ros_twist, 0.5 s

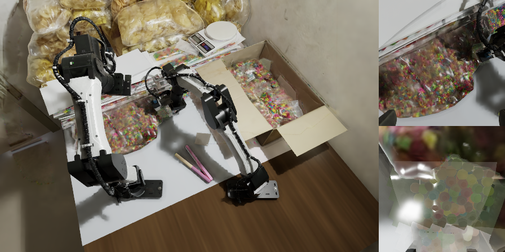R 378 105 14, -11 23 -97, 91 42 0, 40. L 274 276 306, 46 0 -89, 0 -100 -1, 94. Camera -198 8 896, 48 2 -88, 1 -100 -1

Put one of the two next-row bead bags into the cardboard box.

right_twist: {linear: {x: 0.019, y: -0.022, z: 0.126}, angular: {x: 0.10, y: -0.12, z: -0.18}}
right_gripper: {position: 0.035}
left_twist: {linear: {x: 0.000, y: 0.000, z: 0.000}, angular: {x: 0.00, y: 0.00, z: 0.00}}
left_gripper: {position: 0.094}
